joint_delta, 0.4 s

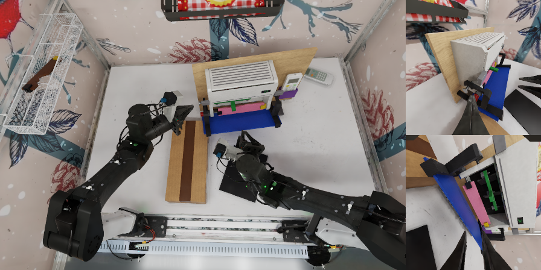R joints 57 81 32 24 46 -48, 295 -67 152, 94 15 -29, 33 -37 87, 25. L joints -14 80 41 25 35 6, 370 110 214, 63 -75 -20, -77 -64 2, 0. Camera 0 5 853, 39 8 -92, 3 -100 -8

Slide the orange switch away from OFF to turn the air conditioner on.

R511493482543516641500 L483527528534481488500
